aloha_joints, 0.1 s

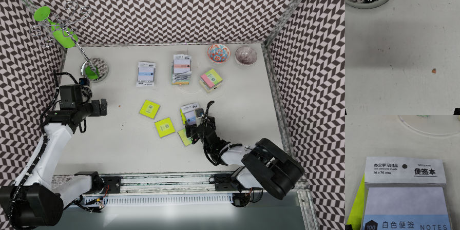R joints 40 88 14 38 19 14, 281 -139 27, 79 25 -56, 29 -96 -1, 94. L joints 0 72 51 -34 -1 0, 328 305 138, 56 0 -83, 0 -100 0, 94. Camera 3 -25 891, 34 0 -94, -2 -100 0
[-0.007, 1.257, 0.898, -0.600, -0.011, 0.004, 1.00, 0.702, 1.528, 0.236, 0.671, 0.325, 0.243, 0.99]

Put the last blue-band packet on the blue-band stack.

[-0.007, 1.257, 0.898, -0.600, -0.011, 0.004, 1.00, 0.692, 1.543, 0.240, 0.676, 0.307, 0.225, 1.00]
